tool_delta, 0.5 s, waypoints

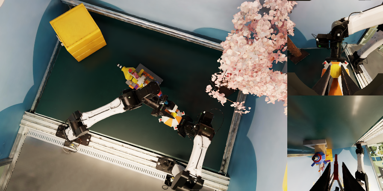R 156 1258 25, -70 66 29, -48 -12 -87, 27. L 140 1107 57, 82 30 -49, -47 -13 -87, 26. Camera 1404, 0 99 13, 100 0 0

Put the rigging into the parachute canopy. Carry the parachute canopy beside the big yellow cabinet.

R526487483505502485501 L526486455518496495474
